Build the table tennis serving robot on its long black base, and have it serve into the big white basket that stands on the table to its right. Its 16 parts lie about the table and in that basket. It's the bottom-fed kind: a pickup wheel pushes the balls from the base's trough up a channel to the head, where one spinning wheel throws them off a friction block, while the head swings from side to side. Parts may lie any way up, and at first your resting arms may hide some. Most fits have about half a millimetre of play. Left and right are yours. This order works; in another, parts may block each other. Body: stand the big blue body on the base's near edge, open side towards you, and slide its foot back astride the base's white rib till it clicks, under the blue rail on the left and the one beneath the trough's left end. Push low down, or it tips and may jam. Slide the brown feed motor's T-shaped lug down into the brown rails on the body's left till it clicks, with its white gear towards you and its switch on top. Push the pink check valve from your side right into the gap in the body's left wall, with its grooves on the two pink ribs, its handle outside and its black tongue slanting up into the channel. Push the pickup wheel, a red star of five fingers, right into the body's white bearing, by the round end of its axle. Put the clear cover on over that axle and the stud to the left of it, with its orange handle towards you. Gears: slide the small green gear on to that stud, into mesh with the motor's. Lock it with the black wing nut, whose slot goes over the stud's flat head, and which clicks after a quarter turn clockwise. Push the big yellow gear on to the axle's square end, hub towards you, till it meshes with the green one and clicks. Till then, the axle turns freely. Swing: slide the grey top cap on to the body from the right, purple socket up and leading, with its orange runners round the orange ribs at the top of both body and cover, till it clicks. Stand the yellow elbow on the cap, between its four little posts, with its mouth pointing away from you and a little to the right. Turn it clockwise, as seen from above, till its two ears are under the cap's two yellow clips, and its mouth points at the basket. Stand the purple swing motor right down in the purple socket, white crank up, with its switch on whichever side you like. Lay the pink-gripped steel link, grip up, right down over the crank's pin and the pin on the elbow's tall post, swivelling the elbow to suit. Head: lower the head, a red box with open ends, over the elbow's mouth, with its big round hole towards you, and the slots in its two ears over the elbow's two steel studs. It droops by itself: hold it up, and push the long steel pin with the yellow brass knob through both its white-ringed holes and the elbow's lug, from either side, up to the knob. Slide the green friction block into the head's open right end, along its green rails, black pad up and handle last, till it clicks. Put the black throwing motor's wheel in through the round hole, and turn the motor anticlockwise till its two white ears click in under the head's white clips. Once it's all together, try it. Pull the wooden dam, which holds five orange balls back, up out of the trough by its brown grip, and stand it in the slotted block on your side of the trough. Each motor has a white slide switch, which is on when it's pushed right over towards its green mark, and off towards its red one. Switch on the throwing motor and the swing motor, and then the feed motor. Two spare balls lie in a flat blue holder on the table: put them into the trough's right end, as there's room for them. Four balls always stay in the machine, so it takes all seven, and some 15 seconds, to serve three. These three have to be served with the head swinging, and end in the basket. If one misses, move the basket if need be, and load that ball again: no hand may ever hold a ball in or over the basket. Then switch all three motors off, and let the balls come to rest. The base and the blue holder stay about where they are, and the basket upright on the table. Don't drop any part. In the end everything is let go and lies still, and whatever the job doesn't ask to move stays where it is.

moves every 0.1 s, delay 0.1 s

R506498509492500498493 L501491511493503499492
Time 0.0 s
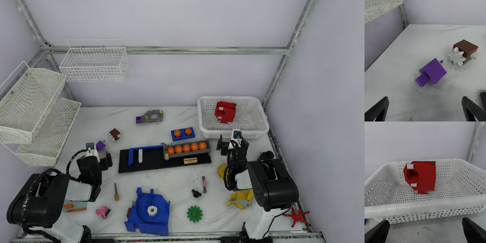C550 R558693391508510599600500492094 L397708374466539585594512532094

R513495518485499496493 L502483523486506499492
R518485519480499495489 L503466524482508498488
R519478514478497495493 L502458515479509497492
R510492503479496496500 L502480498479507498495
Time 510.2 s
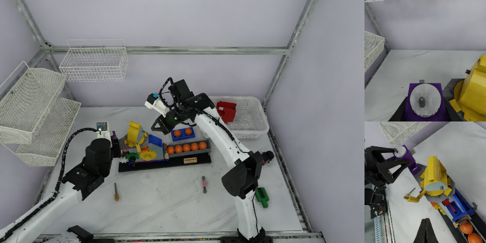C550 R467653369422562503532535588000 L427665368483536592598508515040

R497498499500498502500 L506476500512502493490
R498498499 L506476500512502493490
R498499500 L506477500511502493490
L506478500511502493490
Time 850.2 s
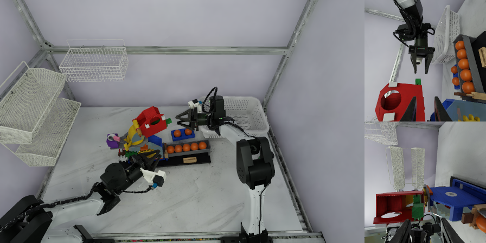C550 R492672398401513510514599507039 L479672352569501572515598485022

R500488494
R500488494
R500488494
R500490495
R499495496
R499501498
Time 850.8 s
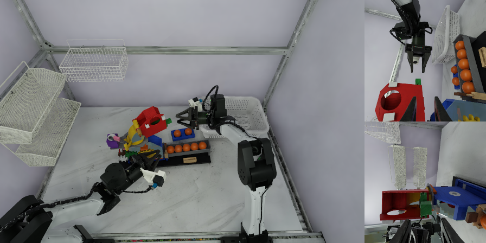C550 R492668397401512510513599509039 L479672352569501572515598485022

R499502499
R500502499
R500502499
R500503499
R499502499
R499502499
R499502499
R500502499
R500503499
R509500509497499495475
R515498516495499491475
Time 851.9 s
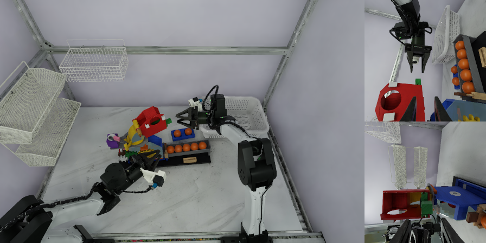C550 R492668396401513510514599509028 L479672352569501572515598485022

R519497521495499490486
R509513508490496487485
R497532493483494484485
R492538488482495485500
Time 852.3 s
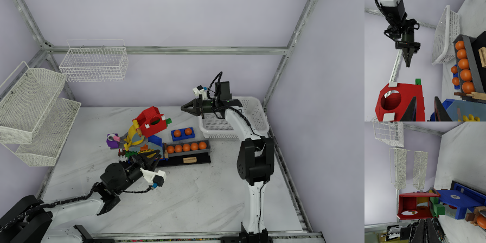C550 R497659403402519510521597514002 L479672352569501572515598485022

R488537485484496488500
R488532487488498492500
R489526494492500495500
R490523498494500496500
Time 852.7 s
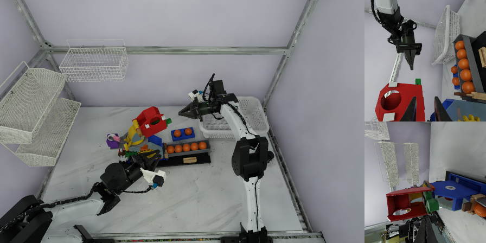C550 R493664399404529503529596505000 L479672352569501572515598485022

R490520499495501497500
R489514500497501498500
R489514501497501498500
R492507501
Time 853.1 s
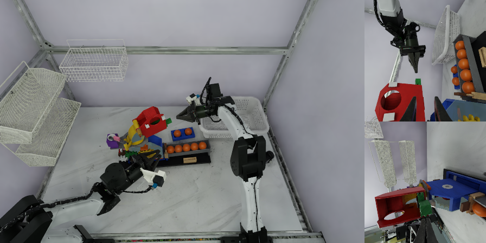C550 R491669398405530501530595502000 L479672352569501572515598485022

R495503502
R497504502
R497504502
R497504502
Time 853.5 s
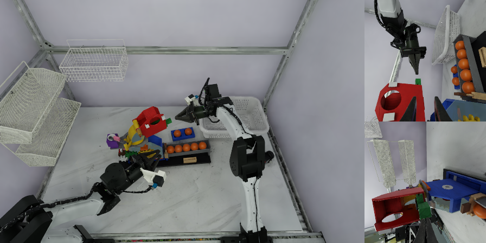C550 R490669398405530501530595502000 L479672352569501572515598485022

R498504502
R498504501
R498504501
R498504501
R498504501
R498504501
R498504501
R497504501
R498503501
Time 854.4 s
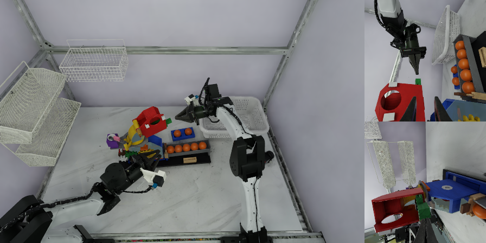C550 R490669398405531502531595502000 L479672352569501572515598485022

R498502500
R499502500
R499502500
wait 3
R495501498
R491502496
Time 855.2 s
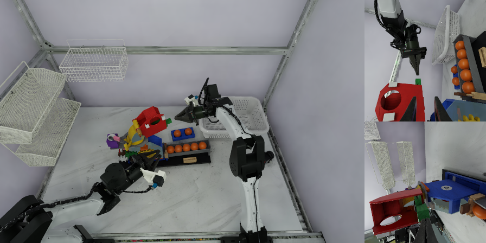C550 R489670398405532502532595501000 L479672352569501572515598485022

R489501495
R489497495
R491492498
R492492497502500500500
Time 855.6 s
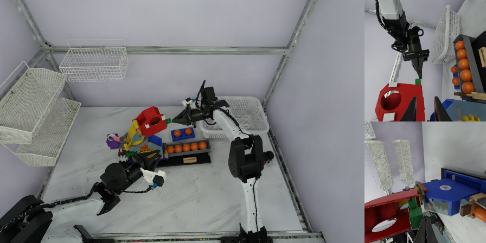C550 R487673397405533501533595499000 L479672352569501572515598485022

R489493496
R487494493
R488493492
R488493491501497501500
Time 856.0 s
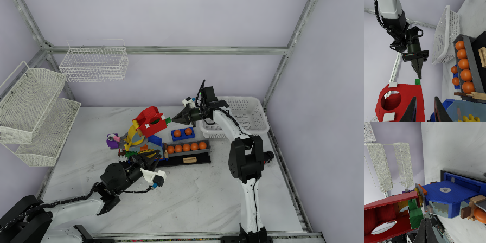C550 R486673398406534504534594499000 L479672352569501572515598485022

R488493491501496501500
R489494491501496502500
R489493491501496502500
R489493491501496502500
R489493491501496502500
R489493491501496502500
R489493491501496502500
R489493491501496502500
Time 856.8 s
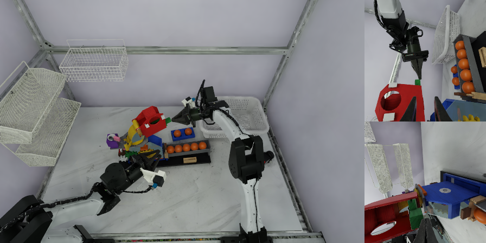C550 R486673398406534504534594499000 L479672352569501572515598485022

R492494493500497502500
R497495496
R497496496
R497496496
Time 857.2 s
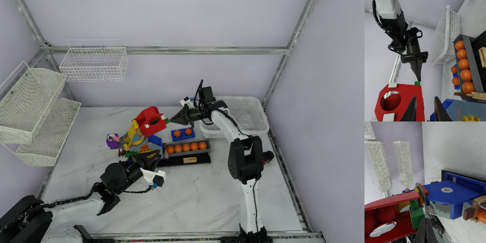C550 R484672397406534503534594500000 L479672352569501572515598485022

R497496496
R497496496
R497496496
R497496496
R497496496
R497496496
R497496496
R497497496
R498497496
R497497496
R497497496
R498497496
R497497496
R497497496
R497497496
R498497496
R499498498
R501499500500499501500
R503499501500500500500
R505500503
R505500503
R505500503
R505500503
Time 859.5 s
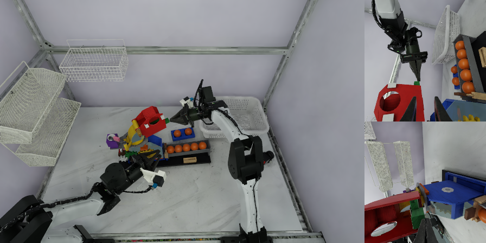C550 R484671397406534503534594500000 L479672352569501572515598485022

R505501503
R505501503
R504501503
R505501503
R505501503
R505501503
R505501503
R505501503
R504501504
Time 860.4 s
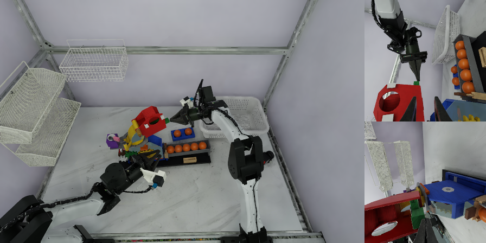C550 R484671396406534503534594500000 L479672352569501572515598485022

R504502504
R504505504
R504508505
R505509505
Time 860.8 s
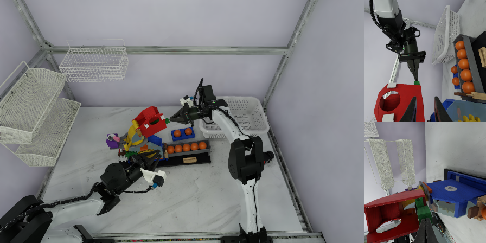C550 R484669396405533502533595501000 L479672352569501572515598485022

R505509505
R504509505
R505509506
R505509506
R504509505
R505509506
R504509506
R505509506499503499500
R505509506
R505509506
R505508505499502499500
R505508505499502498500
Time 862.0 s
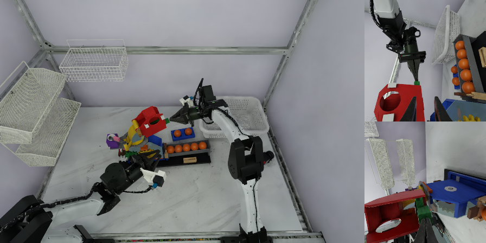C550 R484669396405532502532595502000 L479672352569501572515598485022

R504507505499502498500
R504507505499502498500
R504507505499502498500
R504507505499502498500
R504507505499502498500
R504507505499502499500
R504507505
R504507504
R504507504
R504507504
R504507505
R504507504
R503507504
R503507504
R510505506
R516503507
R516503507
R517501507
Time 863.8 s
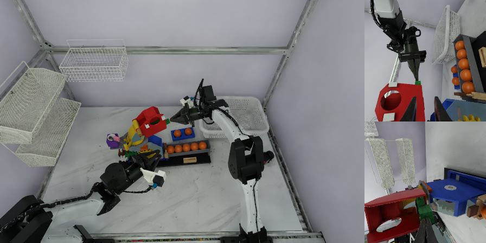C550 R485669395405532501532595501000 L479672352569501572515598485022

R519503510500503498500
R520504510500503498500
R517506510500502497500
R515508509500502497500
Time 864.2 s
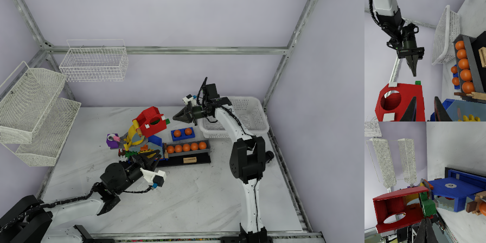C550 R488667396405531501531595501000 L479672352569501572515598485022

R514509509499502498500
R516510508498502498500
R517509509499502498500
R516509510499502498500
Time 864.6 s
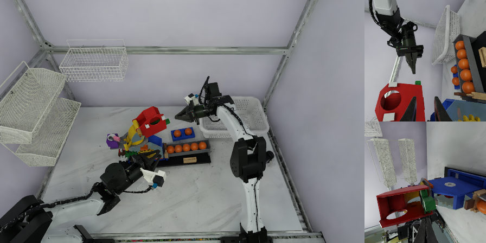C550 R491666396405531501532595502000 L479672352569501572515598485022

R513510508499502498500
R510511508499502498500
R508512507499502498500
R508512508499502498500
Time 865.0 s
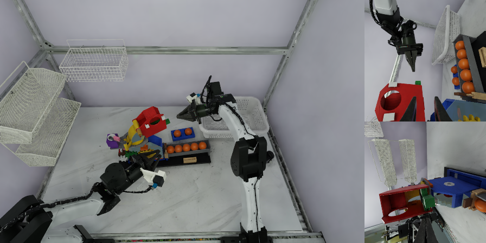C550 R492665397405531501531595502000 L479672352569501572515598485022

R508512508499503498500
R508512508499503498500
R508512508499503498500
R508512508499503498500
R508512508499503498500
R507510508499502498500
R505508507499502498500
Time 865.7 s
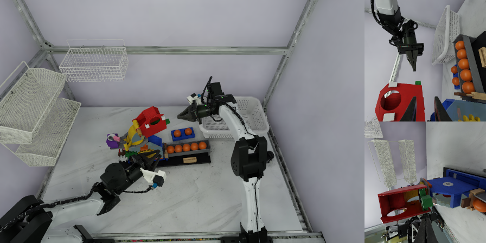C550 R493666397405532502532595501000 L479672352569501572515598485022

R502507505
R501504503
R501502502
R501502502
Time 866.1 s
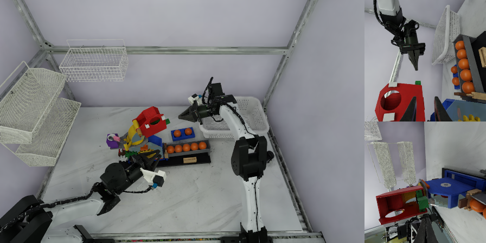C550 R494668398405532502532595500000 L479672352569501572515598485022

R501502502
R501502502
R501502502
R501502502
R501502502
R501501502
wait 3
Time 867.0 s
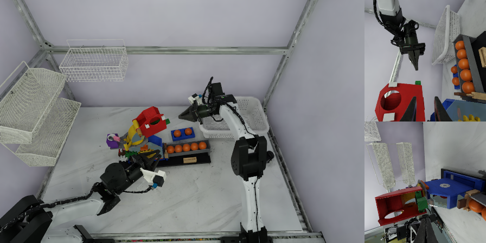C550 R494668398406533502533594500000 L479672352569501572515598485022

hold
R513488500506502495514
R526475499511505490507
R530464498516508486507
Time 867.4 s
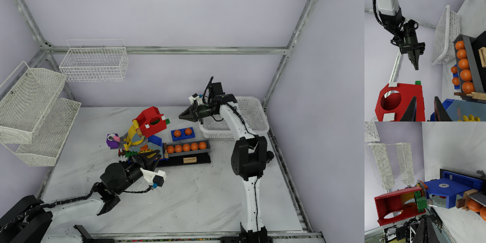C550 R496667399407536505536593502009 L479672352569501572515598485022

R528458494519510484500
R523450489521510483508
R521445488523511483505
R523454490521512483508
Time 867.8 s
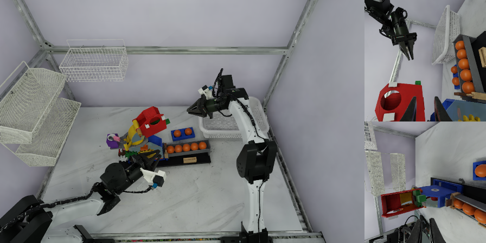C550 R505658400414547520549586511012 L479672352569501572515598485022

R525464493519514482505
R528483498516516481508
R530496503515518481505
R532505508514519480508
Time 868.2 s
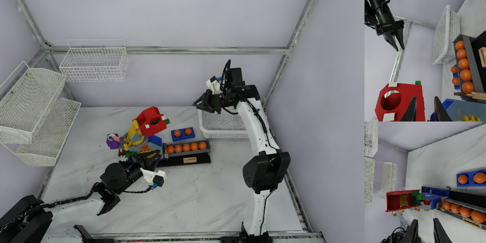C550 R513649398427556538565574517022 L479672352569501572515598485022

R534507512516519480505
R536504513517519480508
R537502511518520480506
R540498509519520481508
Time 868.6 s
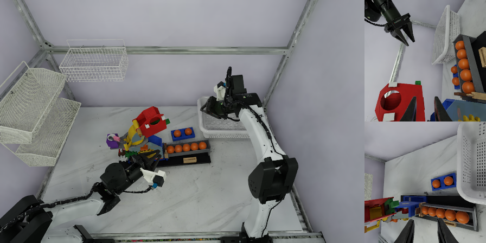C550 R523658398448567552582557508032 L479672352569501572515598485022

R541495508519521481505
R543493505519521481508
R544492504520521481506
R545492499519522481508
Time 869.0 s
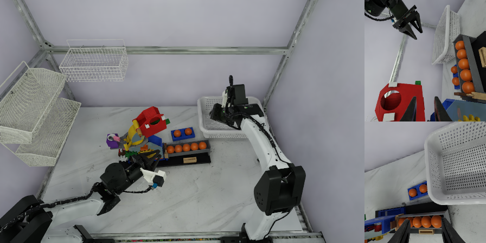C550 R535664398472571565592539497042 L479672352569501572515598485022

R546490497519522482505
R546488494520522482508
R546487491520523483505
R534483495517517488500
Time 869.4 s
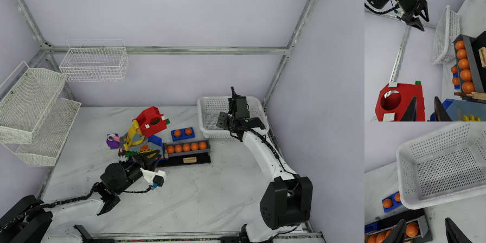C550 R550670393502567574596520480053 L479672352569501572515598485022

R533482493517517488505
R534483489518518488505
R530487487515516490500
R531487485516517489500
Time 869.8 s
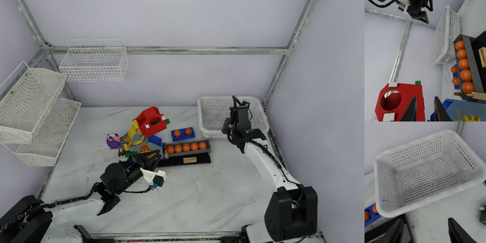C550 R559671389518561577595511470057 L479672352569501572515598485022

R533486485517519488500
R529488485515517490500
R527496490516517490500
R526503496517518490500
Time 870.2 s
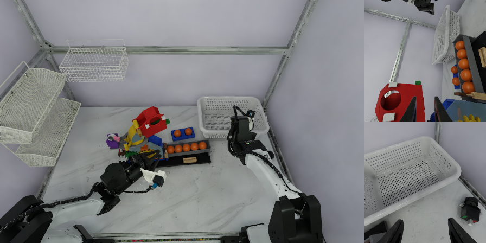C550 R568674383537552577590501456057 L479672352569501572515598485022

R524509497516517491500
R521513500516516492500
R518517504517515493500
R517524504516514493500
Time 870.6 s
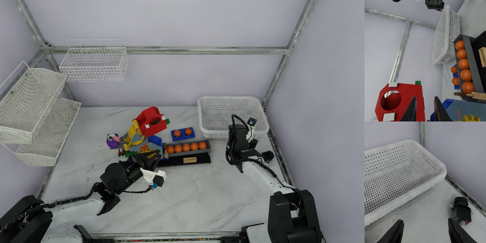C550 R573682382549545574584496446057 L479672352569501572515598485022

R512514504515512495500
R513509499516512495500
R514507494518512495500
R516518487517514495500
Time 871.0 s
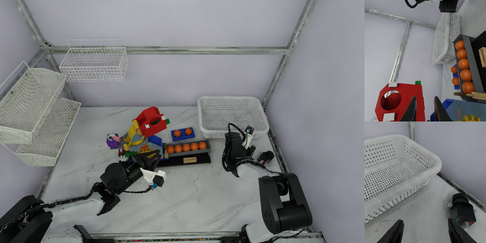C550 R578694382560537571578494438057 L479672352569501572515598485022

R513514488514511496500
R513508484516512496500
R515503480518513496500
R516508474517513495500
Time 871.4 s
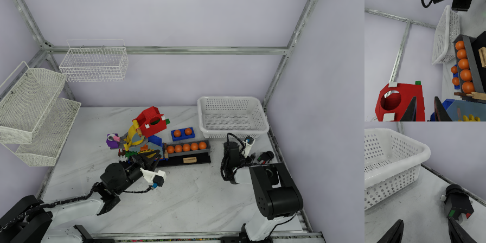C550 R581704377566532568573492432057 L479672352569501572515598485022

R514506477514512496500
R516498483515510497500
R518491489515509498500
R520493489513509498500
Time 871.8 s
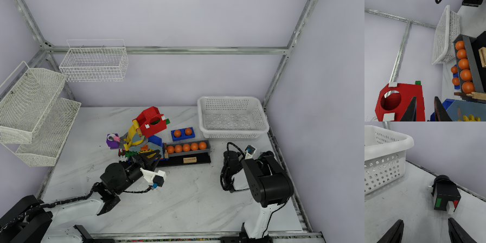C550 R585710372572526564568492427057 L479672352569501572515598485022

R519494489511508498500
R516494490510507498500
R513493491509506499500
R512493491509505499500
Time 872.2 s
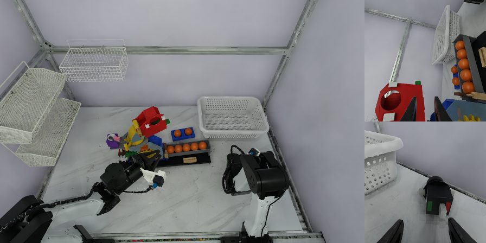C550 R589712370576522562564494423057 L479672352569501572515598485022

R511494491508505499500
R510496490507505499500
R509496490507504499500
R507494491507504499500
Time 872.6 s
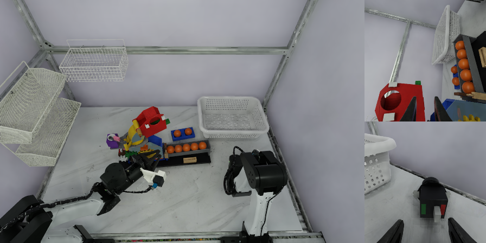C550 R592713369577519560562496422057 L479672352569501572515598485022

R505493492506503500500
R503492494506503500500
R503492493506503500500
R503492494506503500500
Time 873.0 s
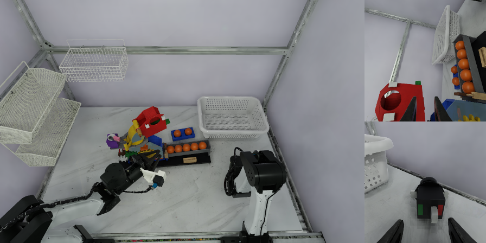C550 R593713369578519560562496421057 L479672352569501572515598485022

R503492494505503500500
R503493493505503500500
R503493493505503500500
R503493493505503500500
R503493493505503500500
R503493493505503500500
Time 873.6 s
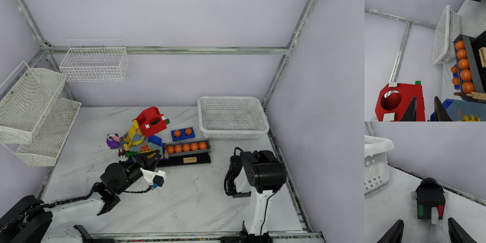C550 R593713369578518560562497421057 L479672352569501572515598485022

R503493494504503500500
R502494496504502500500
R501495498503501500500
R501495499503501500500
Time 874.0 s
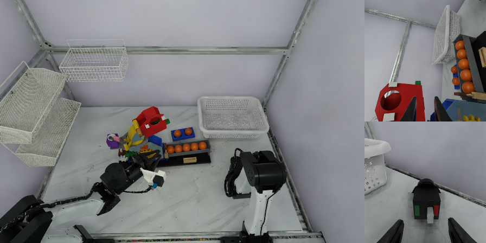C550 R593712368579517559560498420057 L479672352569501572515598485022

R501496499
R501497499
R500498499
R500498499
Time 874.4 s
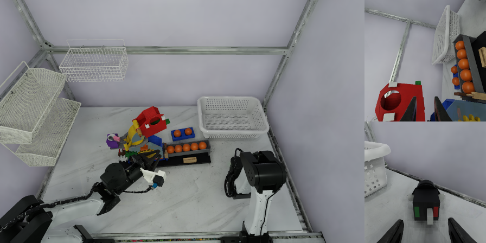C550 R593711368579516559560499420057 L479672352569501572515598485022

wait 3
R506500504
R512501508
R513502509
R510503513
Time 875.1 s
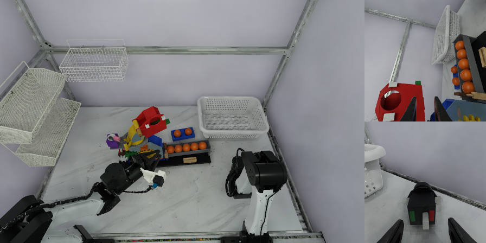C550 R596711367581516557558499418057 L479672352569501572515598485022

R505502514501497500500
R504502515501497500500
R502501512501497501500
R503501511501497501500
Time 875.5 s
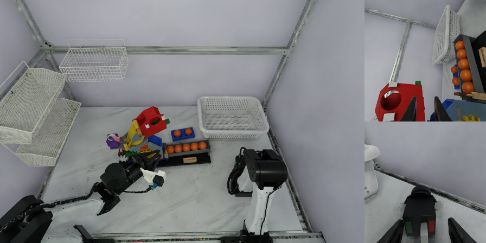C550 R600712370581515556557499418057 L479672352569501572515598485022

R503501511500497501500
R505502512
R505502512500497500500
R502504510499497500500
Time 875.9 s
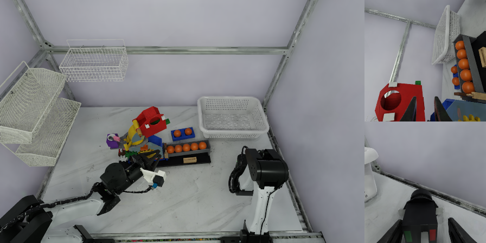C550 R602712371581515556557500418057 L479672352569501572515598485022

R499503509500497500500
R498501508501497500500
R498500508501497500500
R498500507501497500500
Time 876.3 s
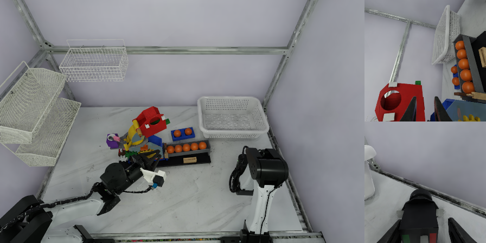C550 R602713371581515557557499418057 L479672352569501572515598485022

R498500507
R498500507
R498501507
R498501507
